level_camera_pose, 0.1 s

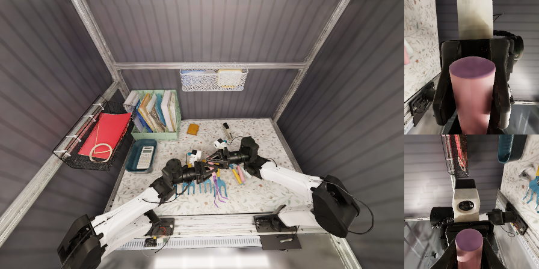R 29 544 281, -99 6 -12, 7 100 -6, 24. L 51 543 239, 97 6 22, 5 -100 4, 21. Camera 796, -1 78 63, 100 1 0
R507636320401506488507600494024 L513636310597506522505400504021

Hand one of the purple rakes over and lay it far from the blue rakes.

R506636320401507488508600495005 L513636310597506522505400504009
